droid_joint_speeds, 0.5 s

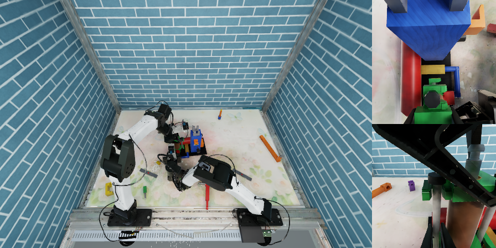R joints 66 142 75 68 61 2, 351 124 80, 100 9 -2, 9 -100 -2, 7. L joints -21 109 90 -54 26 58, 369 86 139, 8 -50 -86, -99 -13 -1, 36. Camera -123 35 861, 64 0 -77, 0 -100 -1

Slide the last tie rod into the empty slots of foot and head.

[0.00, 0.08, 0.06, 0.10, 0.00, -0.07, 1.00, 0.00, 0.00, 0.00, 0.00, 0.00, 0.00, 1.00]
